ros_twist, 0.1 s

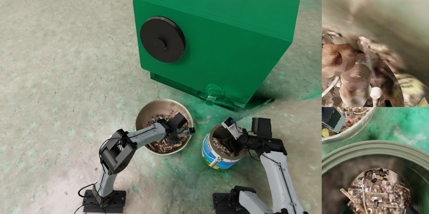R 252 -262 186, 45 41 -80, 65 -76 -2, 61. L 311 -35 49, 24 -27 -93, -97 -16 -20, 19. Camera -81 43 974, 54 1 -84, 2 -100 0

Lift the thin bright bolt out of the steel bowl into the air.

right_twist: {linear: {x: 0.000, y: 0.000, z: 0.000}, angular: {x: 0.00, y: 0.00, z: 0.00}}
right_gripper: {position: 0.062}
left_twist: {linear: {x: -0.004, y: -0.004, z: -0.008}, angular: {x: 0.00, y: 0.00, z: 0.00}}
left_gripper: {position: 0.018}
